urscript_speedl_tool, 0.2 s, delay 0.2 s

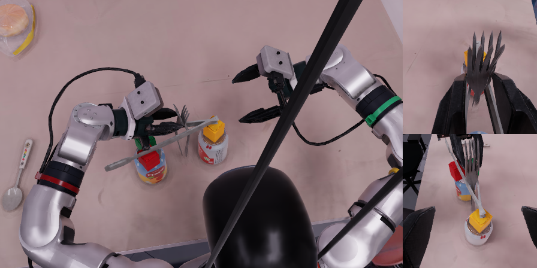R 74 670 452, -88 47 -9, -11 -1 99, 83. L -50 716 434, 83 46 32, 35 1 -94, 24. Camera 906, 0 87 49, 100 0 0

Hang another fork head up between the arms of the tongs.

speedl(in_tool([0.000, 0.000, 0.000, 0.00, 0.00, 0.00]), a=5) # right
rq_move(0) # right
speedl(in_tool([-0.002, 0.001, 0.003, 0.00, 0.00, 0.00]), a=5) # left
rq_move(255) # left
